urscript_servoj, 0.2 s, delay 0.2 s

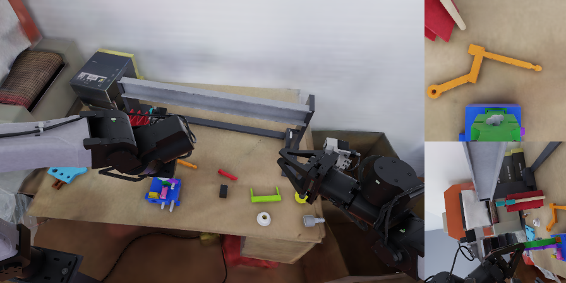R joints 34 64 26 30 -23 91, 260 -139 212, 53 84 -14, -15 -6 -99, 25. L joints -58 95 77 -57 -25 -58, 251 136 135, 49 3 -87, 4 -100 -1, 24. Camera -49 -39 673, 57 10 -81, 17 -99 0
servoj([0.5867, 1.1185, 0.4579, 0.5154, -0.4042, 1.5924]) # right
rq_move(185) # right
servoj([-1.0196, 1.6646, 1.3485, -0.9870, -0.4398, -1.0037]) # left
rq_move(189) # left

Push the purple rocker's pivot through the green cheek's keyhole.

rq_move(184) # right
servoj([-1.0270, 1.6525, 1.2647, -0.8894, -0.4398, -1.0028]) # left
rq_move(228) # left
